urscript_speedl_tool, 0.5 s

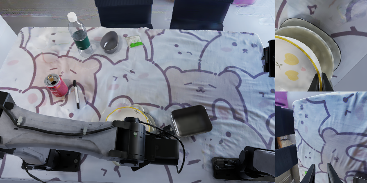R 391 503 361, 12 87 48, 2 48 -88, 23. L -14 613 124, 4 97 23, 45 19 -87, 7. Camera 720, -2 89 46, 100 2 0

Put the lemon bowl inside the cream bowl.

speedl(in_tool([-0.001, 0.000, 0.001, -0.01, 0.00, 0.00]), a=5) # right
rq_move(190) # right
speedl(in_tool([0.006, 0.007, 0.006, -0.02, 0.05, -0.02]), a=5) # left
rq_move(255) # left
